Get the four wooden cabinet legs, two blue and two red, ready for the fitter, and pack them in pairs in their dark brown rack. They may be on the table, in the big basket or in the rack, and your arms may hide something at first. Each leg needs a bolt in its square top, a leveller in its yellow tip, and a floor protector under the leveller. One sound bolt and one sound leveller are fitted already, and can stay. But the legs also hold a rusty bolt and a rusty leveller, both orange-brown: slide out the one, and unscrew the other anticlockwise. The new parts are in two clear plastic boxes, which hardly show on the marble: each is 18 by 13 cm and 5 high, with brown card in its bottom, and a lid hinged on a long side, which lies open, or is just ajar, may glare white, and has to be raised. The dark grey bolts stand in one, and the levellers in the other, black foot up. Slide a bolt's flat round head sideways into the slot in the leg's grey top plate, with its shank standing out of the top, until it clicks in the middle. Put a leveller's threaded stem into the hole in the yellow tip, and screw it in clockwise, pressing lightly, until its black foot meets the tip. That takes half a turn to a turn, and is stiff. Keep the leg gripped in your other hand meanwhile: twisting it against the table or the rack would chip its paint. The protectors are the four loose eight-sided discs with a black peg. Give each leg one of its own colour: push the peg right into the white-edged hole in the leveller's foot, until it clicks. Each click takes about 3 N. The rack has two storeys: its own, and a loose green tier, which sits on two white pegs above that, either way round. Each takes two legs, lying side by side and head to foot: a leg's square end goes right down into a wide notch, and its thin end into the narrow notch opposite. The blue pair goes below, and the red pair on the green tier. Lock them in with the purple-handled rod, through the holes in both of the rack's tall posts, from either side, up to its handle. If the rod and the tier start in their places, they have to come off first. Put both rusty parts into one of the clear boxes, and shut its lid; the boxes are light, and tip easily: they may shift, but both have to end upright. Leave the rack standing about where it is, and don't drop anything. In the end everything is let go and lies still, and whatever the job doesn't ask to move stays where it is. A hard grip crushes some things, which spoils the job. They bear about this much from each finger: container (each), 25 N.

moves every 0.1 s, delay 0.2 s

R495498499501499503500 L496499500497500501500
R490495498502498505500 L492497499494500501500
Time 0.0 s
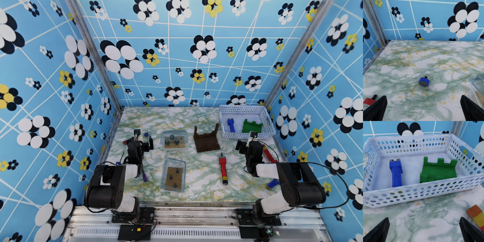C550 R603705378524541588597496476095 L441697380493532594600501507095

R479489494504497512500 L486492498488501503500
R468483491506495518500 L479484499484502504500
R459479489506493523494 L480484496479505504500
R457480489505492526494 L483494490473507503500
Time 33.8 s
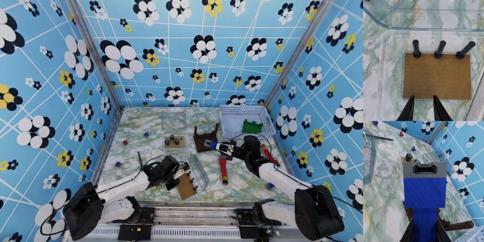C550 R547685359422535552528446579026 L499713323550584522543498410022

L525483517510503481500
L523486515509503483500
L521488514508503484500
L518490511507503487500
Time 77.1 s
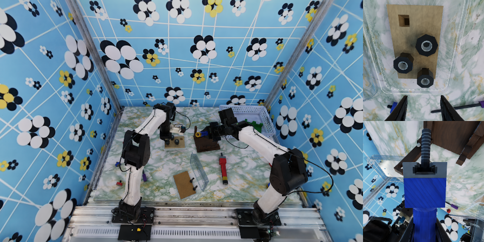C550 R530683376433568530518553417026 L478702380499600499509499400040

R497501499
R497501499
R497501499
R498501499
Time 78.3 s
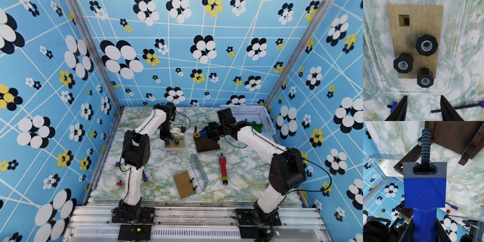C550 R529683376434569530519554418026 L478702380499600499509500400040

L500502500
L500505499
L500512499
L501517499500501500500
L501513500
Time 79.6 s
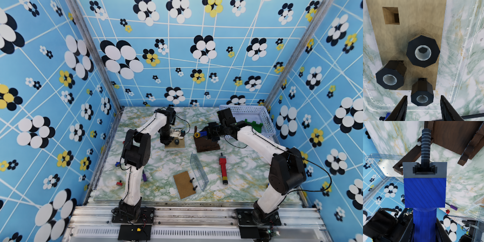C550 R529684376434569529520554418026 L477711379498600498509498400040

L501506502
L501504502
L501503501
L501502501
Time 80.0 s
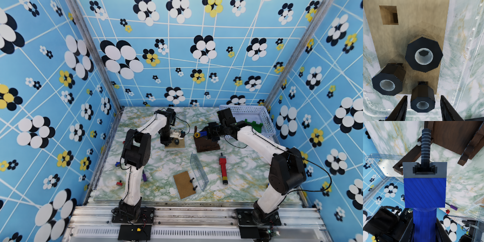C550 R529684376434569529520554418026 L477713379499600499509499400040

L501502500
L500502500
L500502500
L500502500499501500460
L500502500499501500460
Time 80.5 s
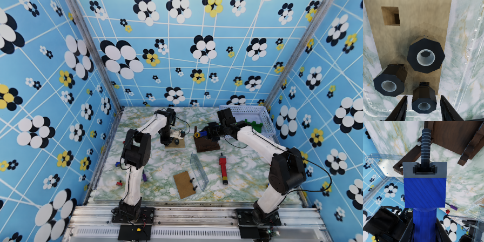C550 R529684376434569529520554418026 L477713380499600499509500400040

L500501500499501500473
L500501500499500500473
L500501500500500500473
hold
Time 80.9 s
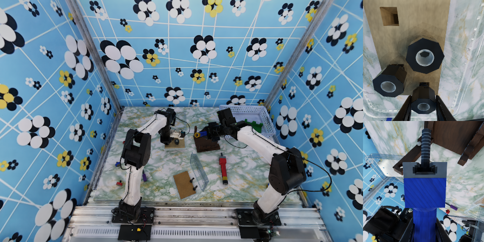C550 R529684376434569529520554418026 L477713380499600499508500400028

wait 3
L501497500
L500493500
L501483499
L501473499
L501465498
L500463495500498500490
L498466489500495500490
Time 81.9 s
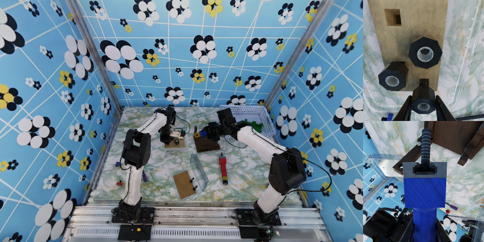C550 R529684376434569529520554418026 L478708380499600500508500400028

L497468485502493499490
L497466481504489498490
L498460480506486497490
L500454479508483496490
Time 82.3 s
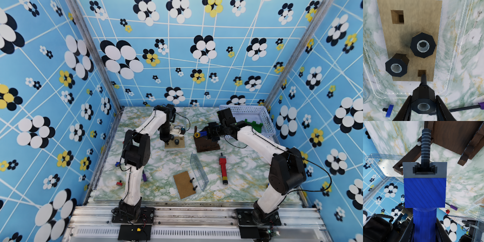C550 R529684376434569529520554418026 L477704378498600497512498401028

L501454480508481496490
L502455478508478495490
L503454478508476494490
L505454478508473493490
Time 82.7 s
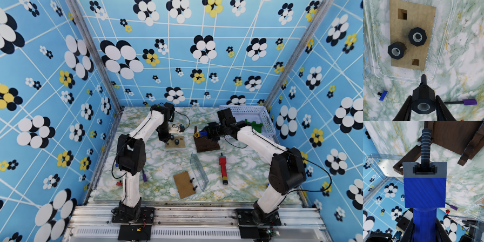C550 R529684376434569529520554418026 L477693373501600504527503404028

L507452479509472492490
L508453481508472491490
L508454482508471491490
L509454485508471490490
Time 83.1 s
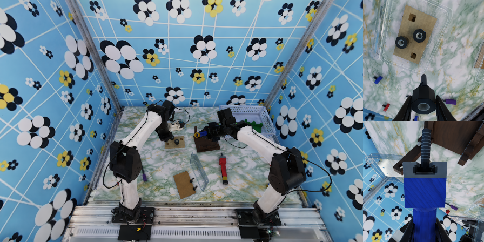C550 R529684376434569529520554418026 L479683368504599511549507413028

L511452487509471489490
L511451489510471487490
L511451489510471487490
L511453490509471486490
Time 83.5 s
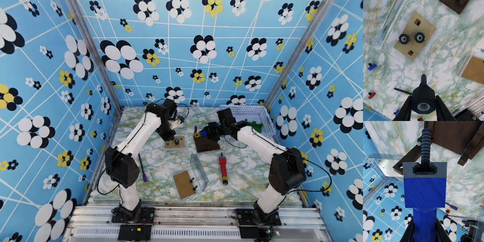C550 R529684376434569529520554418026 L483674364507599515569506428028

L512454491509471485490
L511456492508472484490
L511456492507472484490
L512457492507472483490
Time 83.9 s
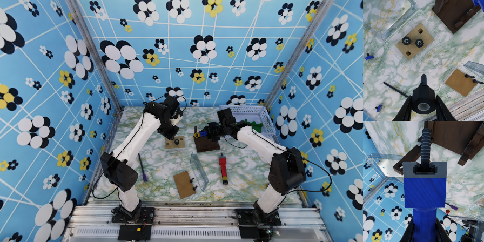C550 R529684376434569529520554418026 L487665362512597522585501448028

L512458492507473482490
L512461492506473481490
L512460493506473481490
L513459494506473480490
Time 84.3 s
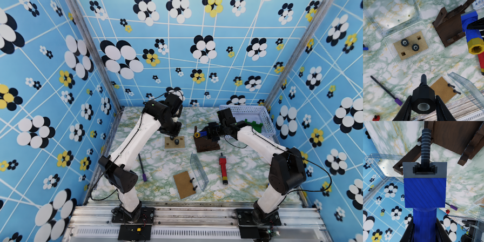C550 R529684376434569529520554418026 L492658360517594528595491470028

L513460494506474479490
L512463495505474478490
L512463496505475478490
L514463498506475477490
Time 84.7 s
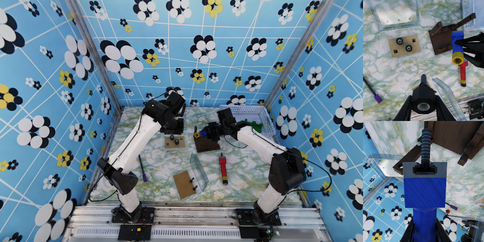C550 R529684376434569529520554418026 L496653359523592533597478493028

L516464499506476476490
L515465499505476475490
L514468499504476475490
L514473499503476475490
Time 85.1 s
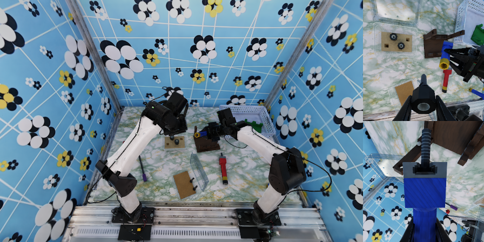C550 R529684376434569529520554418026 L501649358529588538592463514028

L515477499502477475490
L515480501502477475490
L514481502502477474490
L513483503502478473490
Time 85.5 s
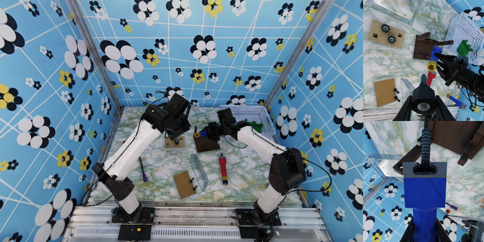C550 R529684376434569529520554418026 L505648357535584542579450535028

L513484503502478473490
L513488504502478472490
L515491504502479472490
L513495505502480473490
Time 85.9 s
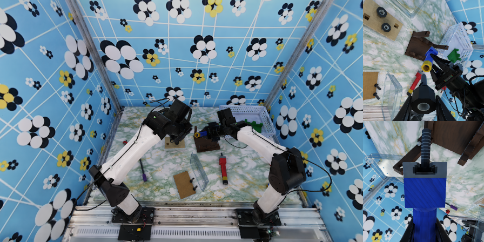C550 R529684376434569529520554418026 L508652357540580545561440552028

L512496507503482475490
L510494507504485477490
L508490507506487480490
L506484507507490483490
